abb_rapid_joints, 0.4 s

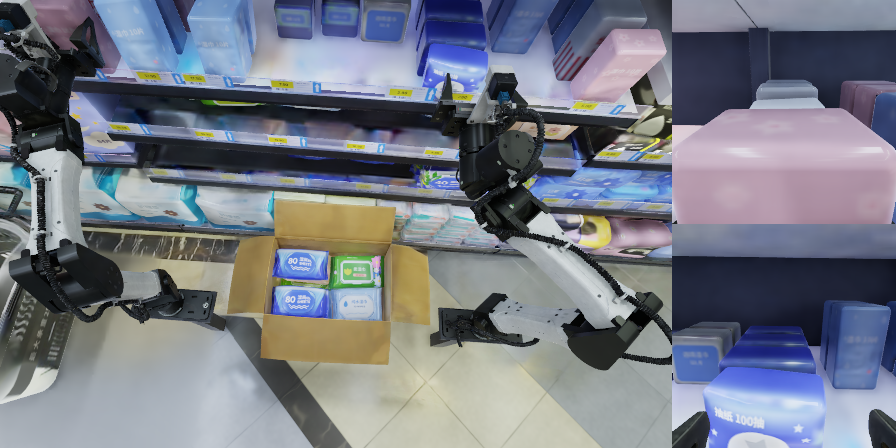R joints 43 68 71 11 42 -11, 338 -238 495, 98 0 18, 0 -100 2, 93. L joints 22 76 77 11 21 -4, 418 507 496, 98 2 18, 2 -100 0, 74. Camera -149 -21 966, 39 1 -92, 7 -100 2
T_ROB_R: MoveAbsJ [43.4,68.4,70.9,11.4,42.4,-10.7], vmax, fine, tool0;
T_ROB_R: g_MoveTo 93.1;
T_ROB_L: MoveAbsJ [22.4,76.2,76.8,10.7,20.9,-4.0], vmax, fine, tool0;
T_ROB_L: g_MoveTo 74.2;

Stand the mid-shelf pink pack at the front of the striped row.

T_ROB_R: g_MoveTo 94.0;
T_ROB_L: MoveAbsJ [22.4,76.0,76.8,10.4,20.9,-4.0], vmax, fine, tool0;
T_ROB_L: g_MoveTo 65.9;
